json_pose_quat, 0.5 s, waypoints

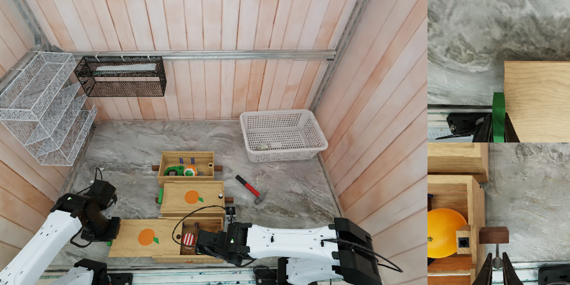R 100 -122 81, 34 -2 -94, -1 -100 2, 12. L 129 278 94, 1 1 -100, -1 -100 -1, 11. Camera -119 -62 882, 63 -1 -77, -2 -100 0
{"right": {"position": [0.100, -0.122, 0.081], "rotation": [0.010, 0.985, -0.006, 0.172], "gripper": 0.012}, "left": {"position": [0.129, 0.278, 0.094], "rotation": [0.006, -1.000, 0.006, -0.004], "gripper": 0.011}}

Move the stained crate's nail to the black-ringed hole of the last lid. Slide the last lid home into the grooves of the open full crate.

{"right": {"position": [0.101, -0.114, 0.082], "rotation": [0.000, 0.984, -0.015, 0.177], "gripper": 0.005}, "left": {"position": [0.129, 0.193, 0.095], "rotation": [-0.004, -1.000, -0.002, -0.010], "gripper": 0.005}}
